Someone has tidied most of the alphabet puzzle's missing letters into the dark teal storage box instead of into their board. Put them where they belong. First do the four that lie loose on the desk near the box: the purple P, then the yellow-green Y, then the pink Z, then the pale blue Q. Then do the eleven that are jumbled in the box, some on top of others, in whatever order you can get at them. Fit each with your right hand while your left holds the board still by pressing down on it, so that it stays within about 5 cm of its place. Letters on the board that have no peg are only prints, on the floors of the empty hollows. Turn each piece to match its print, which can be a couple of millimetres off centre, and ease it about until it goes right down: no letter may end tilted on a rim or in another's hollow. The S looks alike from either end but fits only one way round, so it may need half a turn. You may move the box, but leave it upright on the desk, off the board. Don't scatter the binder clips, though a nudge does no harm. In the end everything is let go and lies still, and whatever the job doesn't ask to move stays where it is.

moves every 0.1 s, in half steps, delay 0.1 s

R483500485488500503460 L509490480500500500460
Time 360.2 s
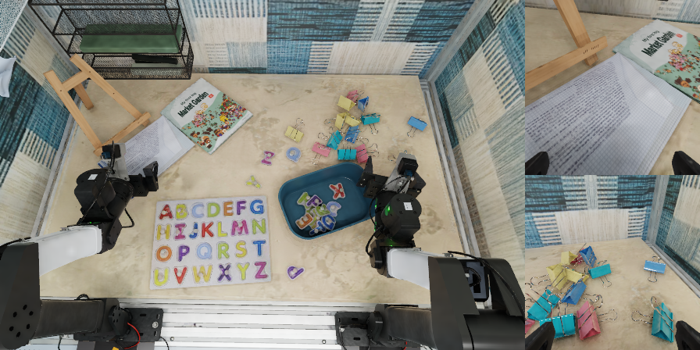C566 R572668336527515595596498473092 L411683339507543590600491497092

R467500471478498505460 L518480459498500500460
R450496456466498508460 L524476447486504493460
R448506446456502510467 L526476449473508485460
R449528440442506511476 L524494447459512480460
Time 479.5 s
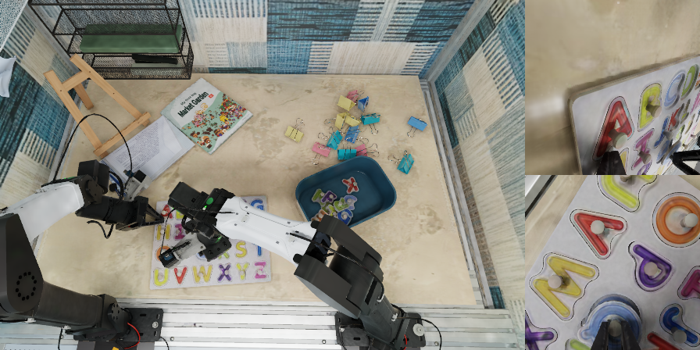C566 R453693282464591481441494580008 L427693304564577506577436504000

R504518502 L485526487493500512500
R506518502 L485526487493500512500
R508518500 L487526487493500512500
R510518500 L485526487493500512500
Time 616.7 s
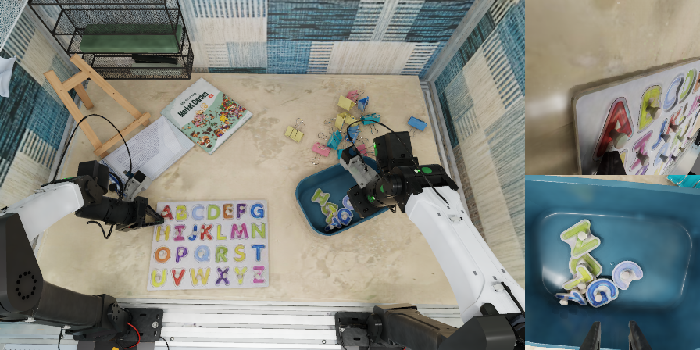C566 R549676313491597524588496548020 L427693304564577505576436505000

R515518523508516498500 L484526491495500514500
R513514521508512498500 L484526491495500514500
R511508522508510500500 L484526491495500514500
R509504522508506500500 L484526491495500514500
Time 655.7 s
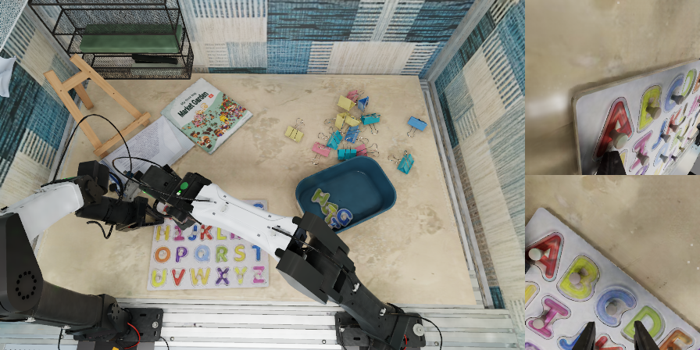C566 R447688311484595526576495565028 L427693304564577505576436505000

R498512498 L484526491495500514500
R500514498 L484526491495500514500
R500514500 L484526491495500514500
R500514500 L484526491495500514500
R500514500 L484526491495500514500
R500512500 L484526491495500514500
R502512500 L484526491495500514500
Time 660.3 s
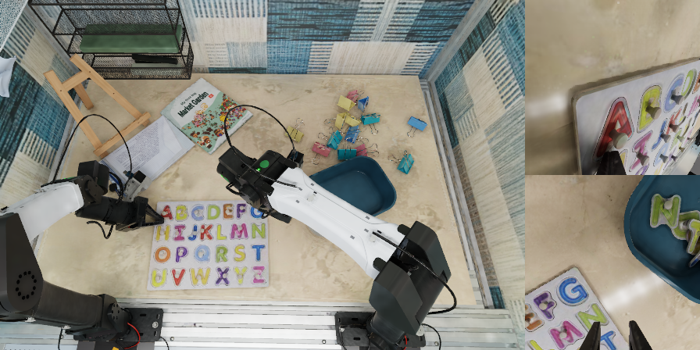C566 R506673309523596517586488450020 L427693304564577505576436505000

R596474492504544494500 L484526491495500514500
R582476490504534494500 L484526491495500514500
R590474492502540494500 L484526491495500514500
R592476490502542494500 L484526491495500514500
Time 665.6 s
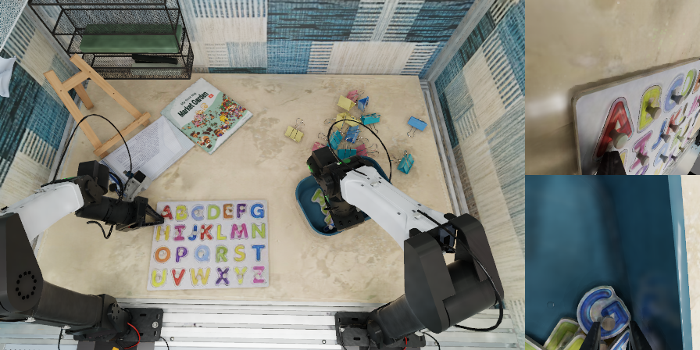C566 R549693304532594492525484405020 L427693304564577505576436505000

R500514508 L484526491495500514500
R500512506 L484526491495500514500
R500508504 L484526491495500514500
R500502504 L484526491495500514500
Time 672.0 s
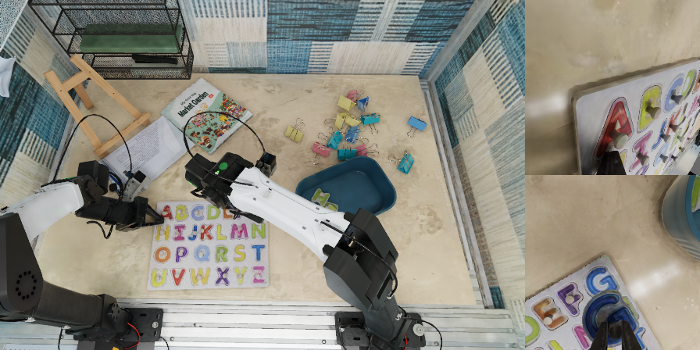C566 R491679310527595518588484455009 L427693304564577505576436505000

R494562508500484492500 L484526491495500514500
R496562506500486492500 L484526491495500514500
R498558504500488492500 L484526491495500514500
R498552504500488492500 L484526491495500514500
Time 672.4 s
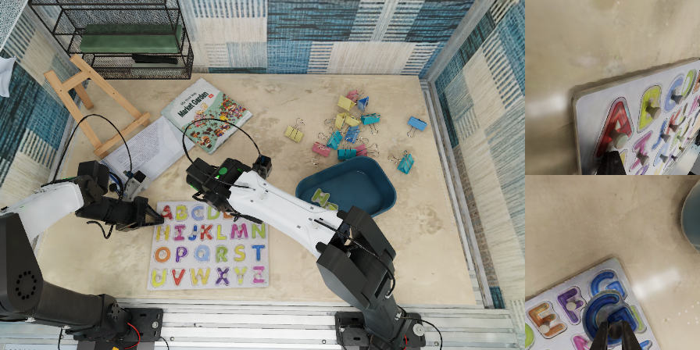C566 R489684311526595520590484460009 L427693304564577505576436505000

R500548504500490490500 L484526491495500514500
R502548502500492490500 L484526491495500514500
R504550500500494490500 L484526491495500514500
R506546500500494490500 L484526491495500514500
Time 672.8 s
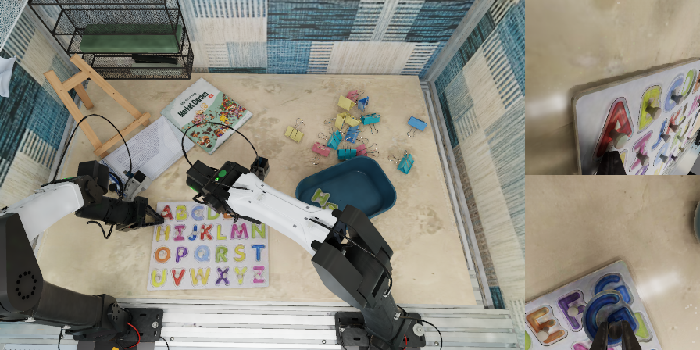C566 R489687311525595521591484462009 L427693304564577505576436505000

R506540500500496492500 L484526491495500514500
R506534500500496492500 L484526491495500514500
R506532500500496492500 L484526491495500514500
R508532500500496492500 L484526491495500514500
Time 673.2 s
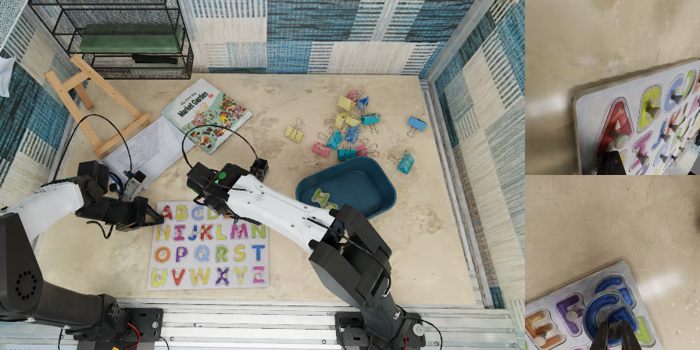C566 R488688311525595521591484463009 L427693304564577505576436505000

R508530500498496490500 L484526491495500514500
R508528498498496492500 L484526491495500514500
R504518500500498494500 L484526491495500514500
R502504500 L484526491495500514500
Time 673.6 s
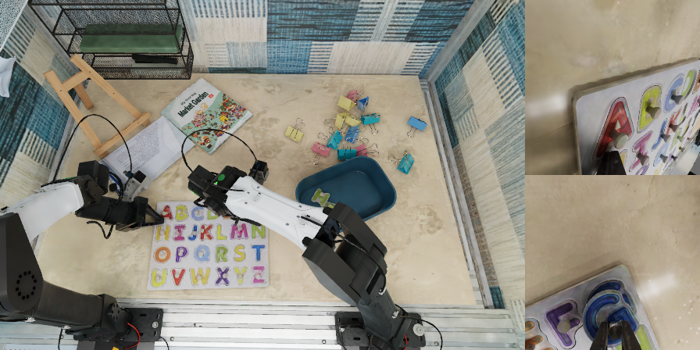C566 R489692311528594520591480464009 L427693304564577505576436505000

L484526491495500514500
L484526491495500514500
L484526491495500514500
L484526491495500514500
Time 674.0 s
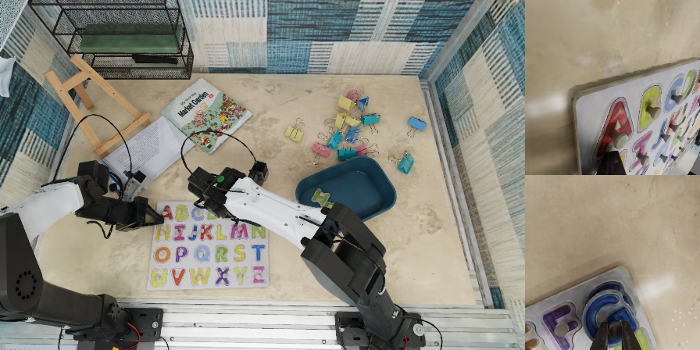C566 R489692311529593521591480465009 L427693304564577505576436505000

L484526491495500514500
R502502498502500504500 L484526491495500514500
R504506496504498508500 L484526491495500514500
R504504496504498508500 L484526491495500514500
R496488500504498510500 L484526491495500514500
R496484502502500508500 L482526491495500514500
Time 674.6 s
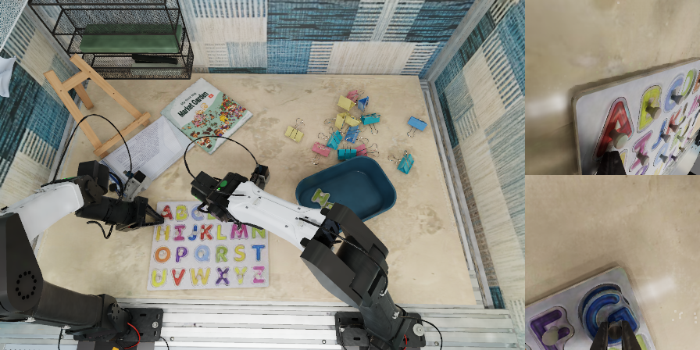C566 R490695310528593522592480465009 L427693304564577505576436505000

R496484502502500506500 L482526491495500514500
R496484502502500506500 L484526491495500514500
R496484502502500506500 L484526491495500514500
R496486502502500506500 L484526491495500514500
R498486502 L484526491495500514500
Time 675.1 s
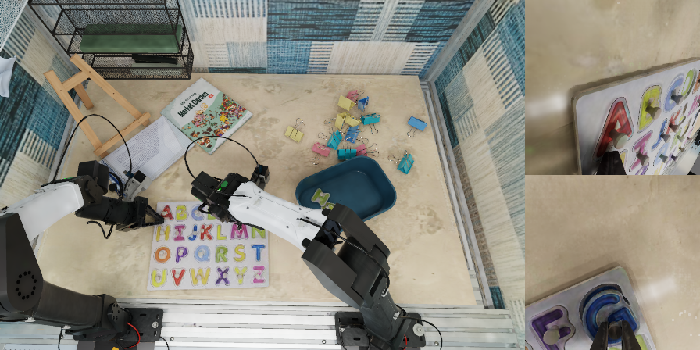C566 R490694310527593523592481465009 L427693304564577505576436505000

R498490500 L484526491495500514500
L484526491495500514500
L484526491495500514500
R500504498 L484526491495500514500
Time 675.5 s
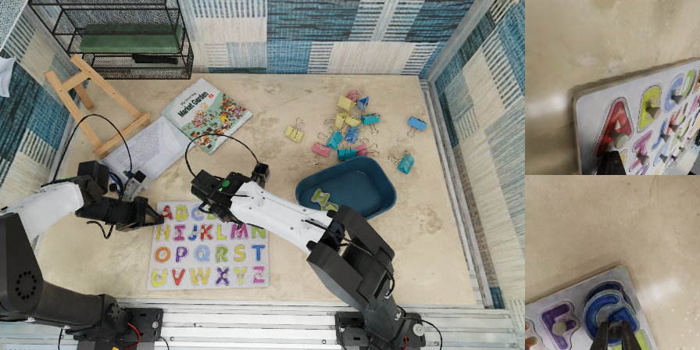C566 R490693311526594524592484465009 L427693304564577505576436505000

L484526491495500514500
L484526491495500514500
L484526491495500514500
L484526491495500514500
R502506498496502504500 L484526491495500514500
R502508500494502508500 L484526491495500514500
R502510500496502508500 L484526491495500514500
R500504502498502506500 L484526491495500514500
R496500504 L484526491495500514500
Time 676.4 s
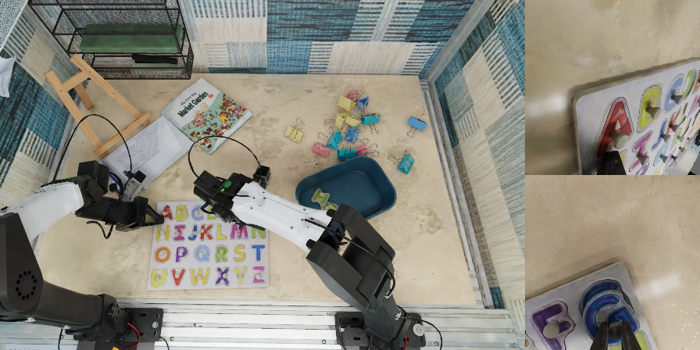C566 R490695309524595521592484465009 L427693304564577505576436505000

R496502504 L484526491495500514500
R496502504 L484526491495500514500
R496502504 L484526491495500514500
R496502504 L484526491495500514500
R496502506 L484526491495500514500
R496502504 L484526491495500514500
R496502504 L484526491495500514500
R496502504 L484526491495500514500
R496502504 L484526491495500514500
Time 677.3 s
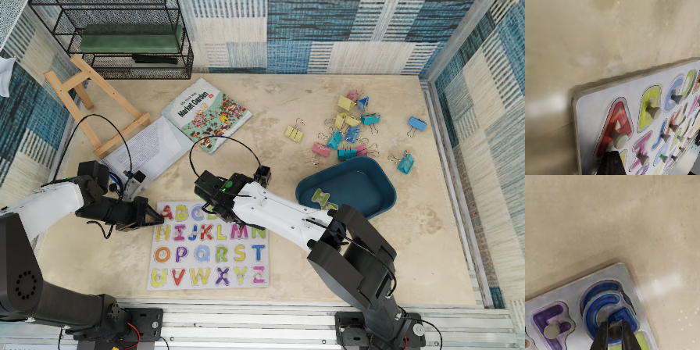C566 R490695310523595521593485465009 L427693304564577505576436505000

R496502504 L484526491495500514500
L484526491495500514500
L484526491495500514500
L484526491495500514500
L484526491495500514500
R502502508502500502500 L484526491495500514500
R505504512502500504500 L484526491495500514500
R505504516502500504500 L484526491495500514500
R505504512 L484526491495500514500
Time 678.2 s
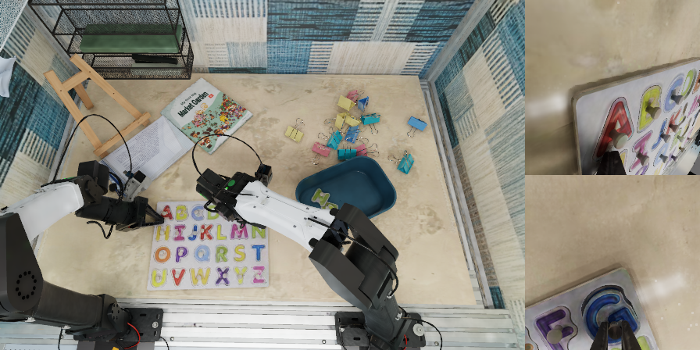C566 R490695311521595522592487464009 L427693304564577505576436505000

R504502506502500500500 L484526491495500514500
R506500504 L484526491495500514500
R506500506 L484526491495500514500
R506500506 L484526491495500514500
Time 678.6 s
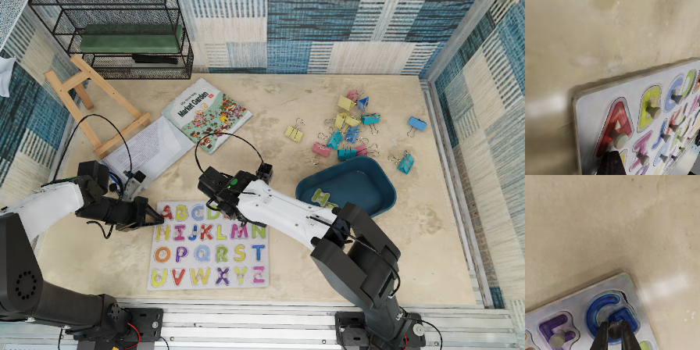C566 R490695312520595522593489464009 L427693304564577505576436505000

R506500506 L484526491495500514500
R506500506 L484526491495500514500
R506500506 L484526491495500514500
R506500506 L484526491495500514500
R506500506 L484526491495500514500
R506500506 L484526491495500514500
R506500504 L484526491495500514500
R506500500 L484526491495500514500
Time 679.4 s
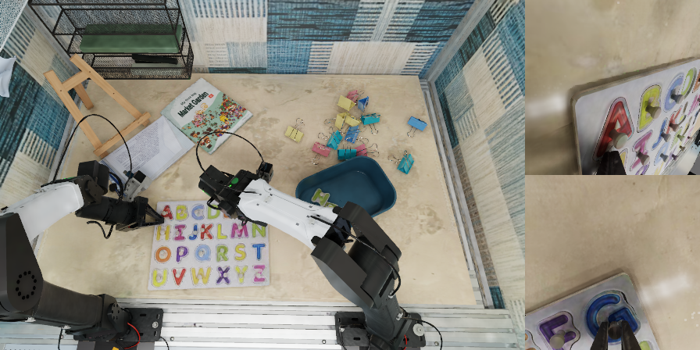C566 R490695313520596522593489464009 L427693304564576505576435505000

L483526489495500514500
L484526491495500514500
L483526489495500514500
L483526489495500514500
L483526489495500514500
L483526489495500514500
L483526489495500514500
L483526489495500514500
L483526489495500514500
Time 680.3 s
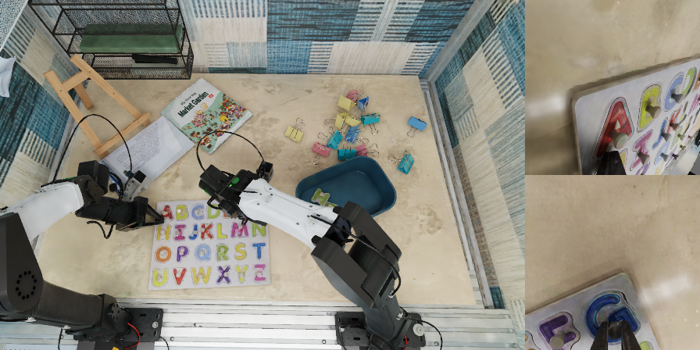C566 R490695313520595523593490464009 L427693304564576505576435505000

L483526489495500514500
L483526489495500514500
R502502500504500500500 L483526489495502514500
R502504502506498502500 L483526489495502514500
R502504502506498502500 L483526489495502514500
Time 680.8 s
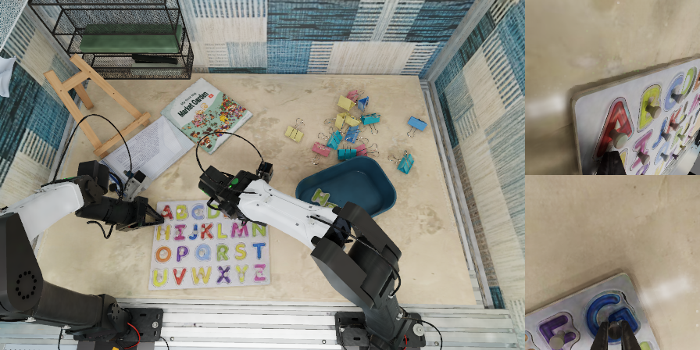C566 R490695313520595524593490464009 L427693304564576505576435505000

R502504500506500500500 L483526489495502514500
R500504500 L483526489495502514500
R500504500504500498500 L483526489495502514500
R500506498 L483526489495502514500
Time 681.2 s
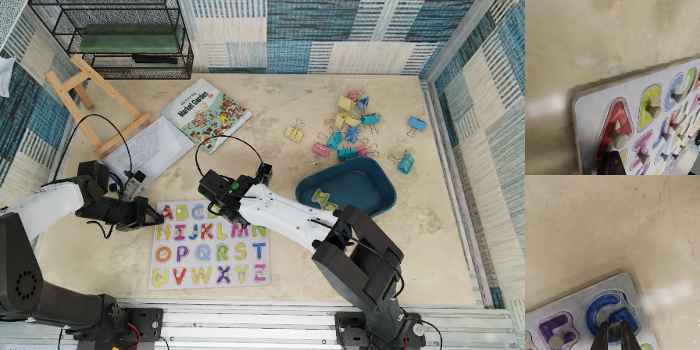C566 R490696313520594527593491465009 L427693304564576505576435505000

R500508498 L483526489495502514500
R500506498 L483526489495502514500
R500504498 L485526489495502514500
R500504498 L485526489495502514500
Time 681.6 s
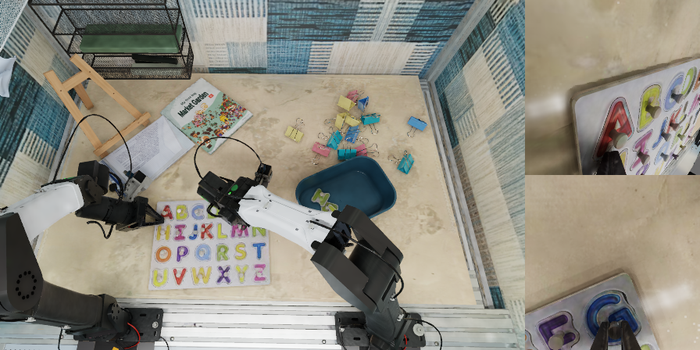C566 R490696313520594529593491465008 L427693304564576505576435505000

R500504498 L483526489495502514500
R500504498 L483526489495500514500
R500504498 L483526489495500514500
R500504498 L483526489495500514500
R500504498 L483526489495500514500
R500504498 L483526489495500514500
R500504498 L483526489495502514500
R500504498 L483526489495502514500
R500504498 L483526489495502514500
R500504498 L483526489495502514500
R500504498 L483526489495502514500
R500504498 L483526489495502514500
R500500498500500500521 L483526489495502514500
R500496500500500500521 L485526489495502514500
R498494500500500500513 L483526489495502514500
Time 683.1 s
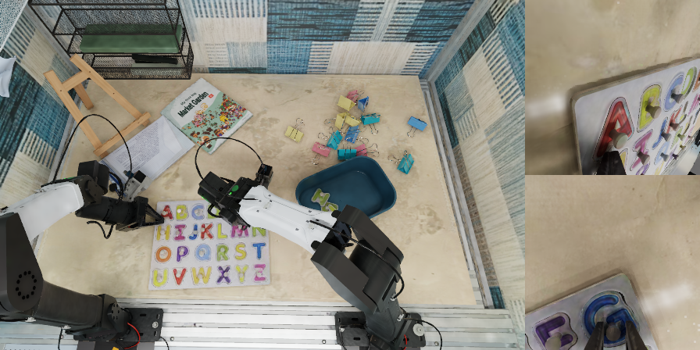C566 R491696312521593528593490464021 L427693304564576505576435505000

R490488504 L483526489495500514500
R488478505 L483526489495500514500
R488468505 L483526489495502514500
R488452505 L483526489495502514500
R488438505 L483526489495502514500
